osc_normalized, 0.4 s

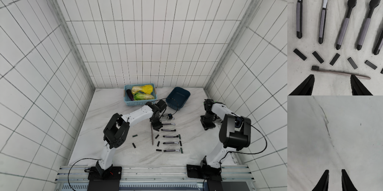R 280 -397 51, -13 -14 -98, -99 -4 14, 22. L 290 -37 86, 5 -24 -97, -99 -17 -1, 57. Camera -118 61 892, 65 0 -76, 0 -100 -1

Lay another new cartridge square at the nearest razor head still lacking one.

[0.000, 0.000, 0.000, 0.000, 0.000, 0.000, 0.53, 0.138, 0.344, -0.062, -0.003, -0.024, 0.091, -0.24]
